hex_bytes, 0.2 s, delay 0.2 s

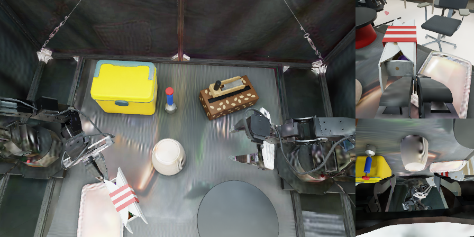R 151 642 182, -73 68 4, -7 -2 -100, 66. L -223 744 103, 47 41 -78, -86 1 -51, 3. Camera 871, 0 93 37, 100 0 0

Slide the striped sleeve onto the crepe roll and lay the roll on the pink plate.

8008008008007F28000007638B785F6987F18A4FFF
